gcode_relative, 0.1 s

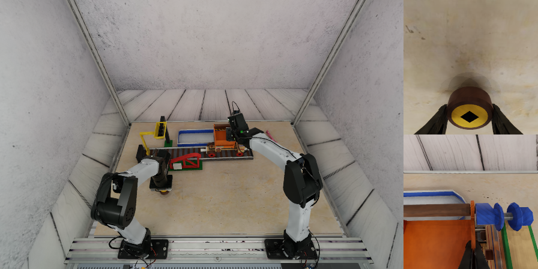R 505 -107 178, 75 1 -66, 3 -100 1, 4. L 253 252 28, 0 0 -100, 3 -100 0, 51. Camera -125 54 880, 66 1 -75, 0 -100 -1

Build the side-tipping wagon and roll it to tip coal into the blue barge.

T1 G91 G1 X0.0 Y0.0 Z0.0 A0.0 B0.0 C0.0 S0.0
T2 G91 G1 X1.8 Y-1.4 Z16.4 A0.3 B-3.1 C-1.5 S10.4
